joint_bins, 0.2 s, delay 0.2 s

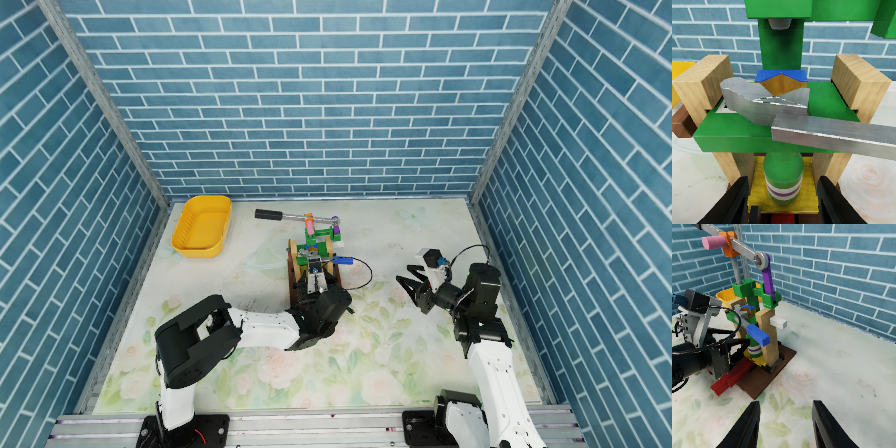R joints -10 51 32 -6 -52 -20, 285 -220 227, 68 68 -27, 70 -71 -1, 39. L joints -59 113 59 22 -63 -30, 356 5 122, 96 13 -25, 14 -99 1, 50. Camera -126 -45 914, 64 -1 -77, -2 -100 0

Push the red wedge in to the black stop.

128 128 128 128 128 128 110 118 127 136 78 135 88 107
